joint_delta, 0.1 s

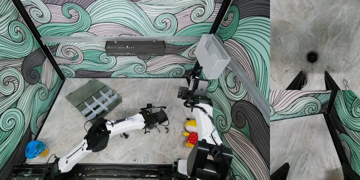R joints -14 78 66 -27 -3 -2, 400 -400 245, 76 -15 -64, -20 -98 0, 92. L joints -64 147 130 -58 -28 -59, 305 -160 51, 52 -2 -85, -5 -100 -1, 38. Camera -109 -85 866, 64 1 -76, 1 -100 -1

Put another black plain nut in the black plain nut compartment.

L509509489524500509500
